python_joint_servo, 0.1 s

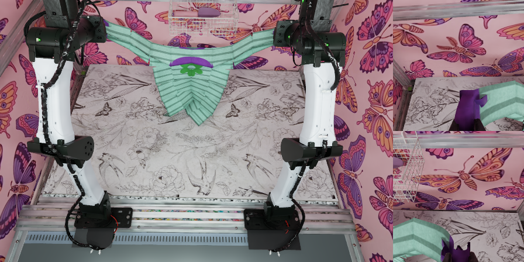R joints 4 107 151 -71 2 2, 455 -281 468, 88 2 -47, 1 -100 -1, 11. L joints -5 107 150 -69 -4 -1, 455 280 471, 89 -1 -45, -1 -100 -1, 11. Camera -183 -13 926, 52 -1 -86, 1 -100 2
right.servo_j([0.069, 1.874, 2.635, -1.236, 0.043, 0.034])
right.gripper.move(0.011)
left.servo_j([-0.092, 1.873, 2.623, -1.210, -0.076, -0.020])
left.gripper.move(0.011)

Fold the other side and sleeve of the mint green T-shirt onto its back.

right.servo_j([0.069, 1.871, 2.636, -1.235, 0.041, 0.033])
right.gripper.move(0.000)
left.gripper.move(0.000)
